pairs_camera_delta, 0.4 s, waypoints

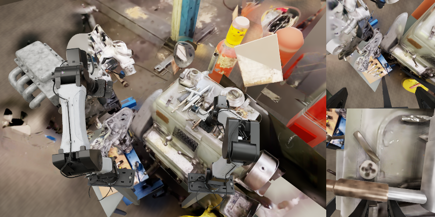R 211 85 1034, -26 24 93, 63 -69 35, 26. L -261 -71 787, 3 9 100, 100 7 -4, 95. Camera 952, 1 -52 -85

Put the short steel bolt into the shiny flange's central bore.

R: position x=-1 y=+4 z=+0 rotation rx=+2.0 ry=-3.1 rz=+0.7 grip=+1
